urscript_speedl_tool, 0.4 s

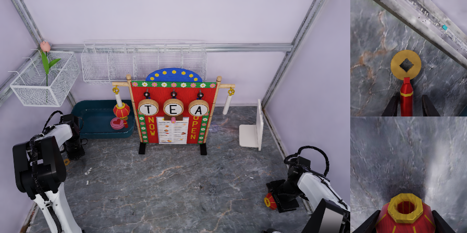R 418 783 243, 1 100 4, 16 4 -99, 60. L -470 799 450, -32 95 5, -55 -23 80, 31. Camera 817, 1 75 67, 100 -2 0

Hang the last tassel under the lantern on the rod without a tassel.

speedl(in_tool([0.000, 0.000, 0.000, 0.00, 0.00, 0.00]), a=5) # right
rq_move(122) # right
speedl(in_tool([-0.001, 0.001, 0.001, 0.01, 0.00, 0.00]), a=5) # left
rq_move(249) # left
